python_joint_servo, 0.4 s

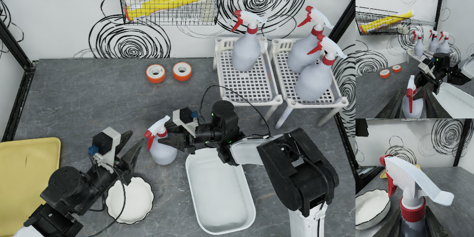R joints 25 124 60 51 -64 -9, 362 36 131, -1 100 -9, 100 1 -5, 34. L joints -36 58 25 30 2 -2, 284 94 265, 80 -59 -4, -59 -80 4, 34. Camera 6 1 845, 50 -1 -87, -2 -100 0
right.servo_j([0.431, 2.156, 1.048, 0.898, -1.125, -0.162])
right.gripper.move(0.034)
left.servo_j([-0.622, 1.009, 0.430, 0.531, 0.031, -0.029])
left.gripper.move(0.034)

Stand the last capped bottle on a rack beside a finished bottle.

right.servo_j([0.353, 1.834, 1.069, 0.603, -0.923, -0.101])
right.gripper.move(0.028)
